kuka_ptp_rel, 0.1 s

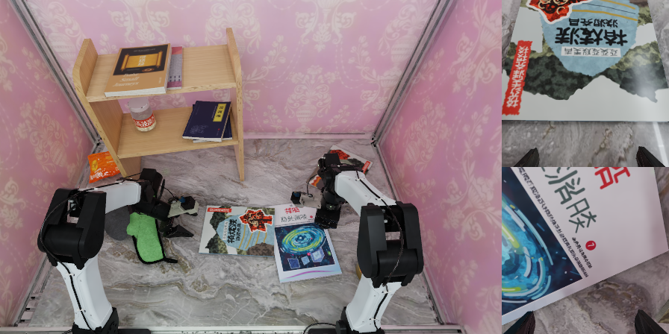R joints 4 103 72 -53 4 -69, 348 -296 53, 11 -7 -99, 95 -30 12, 71. L joints -7 114 67 -40 48 83, 332 134 29, -5 -74 -67, -100 5 3, 74. Camera -121 -53 877, 63 0 -78, 0 -100 0

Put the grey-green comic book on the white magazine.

R: PTP_REL {A1 -0.30, A2 -0.07, A3 0.06, A4 0.14, A5 1.54, A6 -3.88}
R: GRIP(70.7)
L: PTP_REL {A1 -0.02, A2 0.07, A3 -0.10, A4 0.14, A5 -0.05, A6 -0.13}
L: GRIP(74.4)
